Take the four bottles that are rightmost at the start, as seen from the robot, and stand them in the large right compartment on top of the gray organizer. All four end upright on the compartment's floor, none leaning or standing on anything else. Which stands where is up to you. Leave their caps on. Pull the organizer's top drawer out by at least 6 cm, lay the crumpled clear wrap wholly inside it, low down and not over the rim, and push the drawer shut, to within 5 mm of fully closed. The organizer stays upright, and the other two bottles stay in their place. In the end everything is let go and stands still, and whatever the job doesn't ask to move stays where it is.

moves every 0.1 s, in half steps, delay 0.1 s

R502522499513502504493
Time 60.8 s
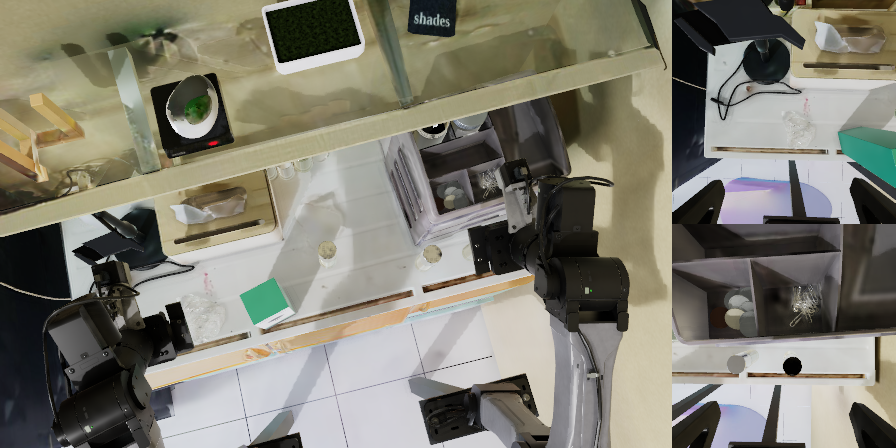C578 R559712291489589544597500524092 L427708261490589544596498527092

R504544495529504509493
R505558491541504510489
R503540503557504513492
R499528518564502515488
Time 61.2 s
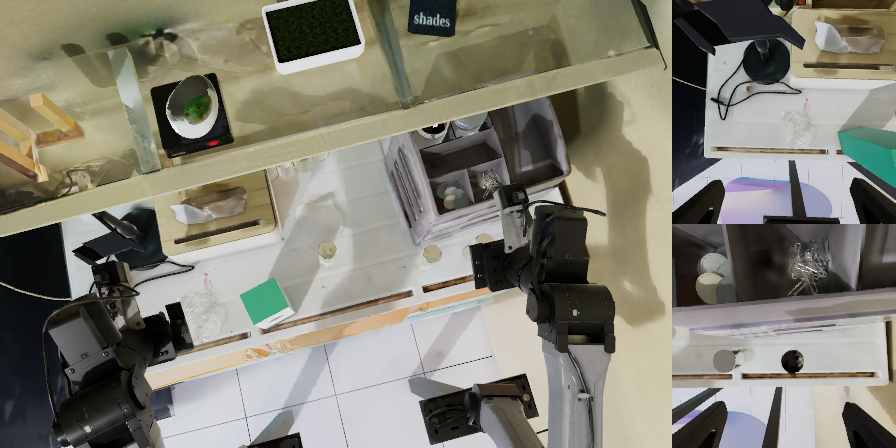C578 R560724287489586550598500521080 L427708261490589544596498527092

R498528527564502515492
R498528527563502514489
R498522527563502512492
R496498526551500511500
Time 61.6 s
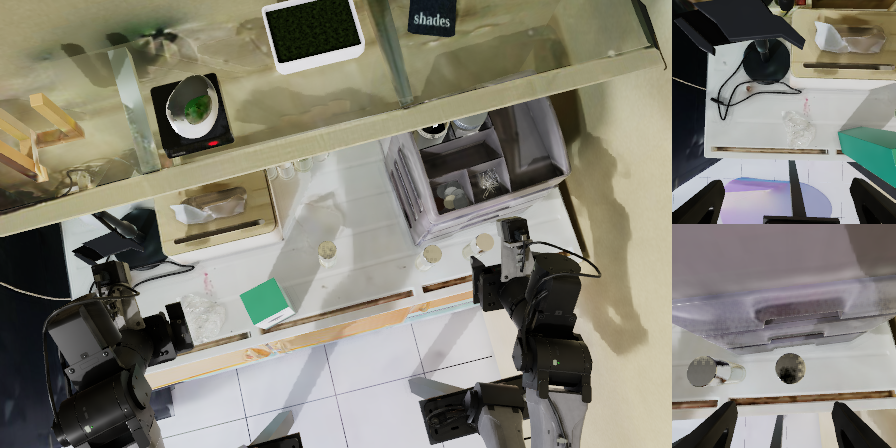C578 R562736285488572569598500518066 L427708261490589544596498527092

R497490524550500508492
R499488525546500507493
R500506515541500508500
R499490512531500507500
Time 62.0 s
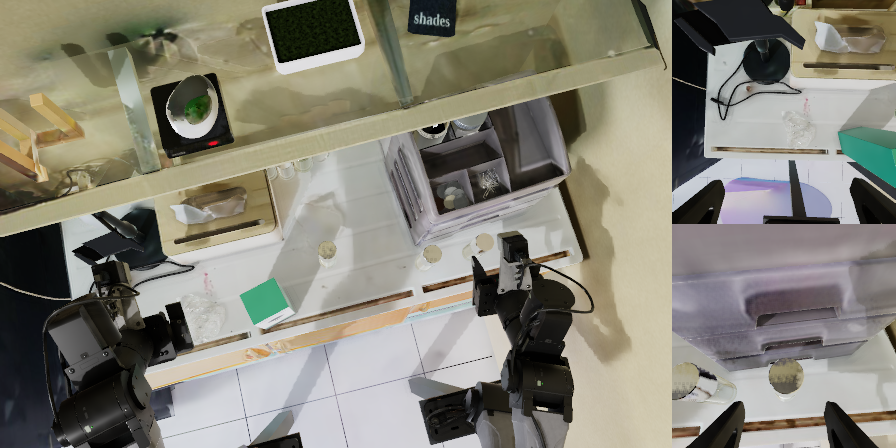C578 R562742286488558581599499516057 L427708261490589544596498527092

R496482513531498507492
R496480513530498505492
R495496509525498505500
R496498507523498507500
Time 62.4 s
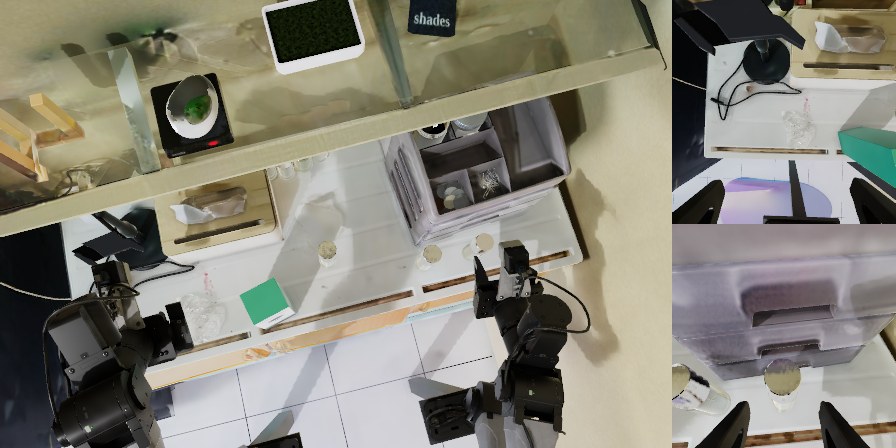C578 R563744287488549587599498515050 L427708261490589544596498527092

R496490507525500507500
R498490508525500505500
R496490505524498505500
R496486507519498506500
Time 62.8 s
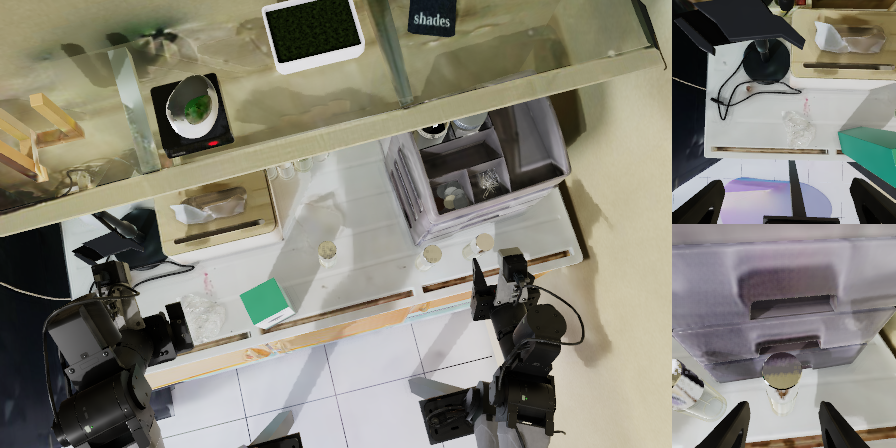C578 R563746287488542590599498514050 L427708261490589544596498527092

R496480507515498505500
R494476507513498504500
R494480507512496503500
R494482505512496503500
